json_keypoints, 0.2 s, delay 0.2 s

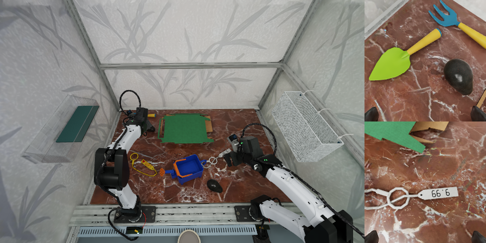R 262 -204 145, 60 24 -77, 43 -90 5, 94. L 438 338 152, 56 38 -73, 63 -78 8, 94. Camera -133 63 882, 65 0 -76, -1 -100 -1
{"right": {"points": [190.2, -232.5, 236.9, 237.8, -152.9, 141.9, 286.2, -255.4, 148.1]}, "left": {"points": [371.0, 291.9, 240.5, 474.0, 293.7, 156.8, 402.8, 381.9, 148.2]}}

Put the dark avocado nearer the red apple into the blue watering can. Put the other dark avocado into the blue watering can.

{"right": {"points": [146.5, -201.6, 245.6, 150.0, -127.4, 135.6, 228.7, -209.1, 141.7]}, "left": {"points": [414.4, 289.1, 251.6, 503.6, 286.8, 153.3, 417.3, 359.3, 138.9]}}
